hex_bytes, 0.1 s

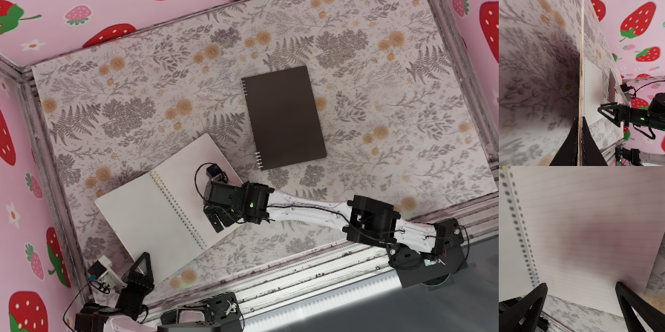R -58 1390 47, -32 94 -6, 79 30 54, 95. L -255 1325 -77, 18 51 84, 50 -79 37, 4. Camera 1422, 0 99 11, 100 0 0

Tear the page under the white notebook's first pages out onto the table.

7F780781B8008008000108037AC80578D8087B8FFF
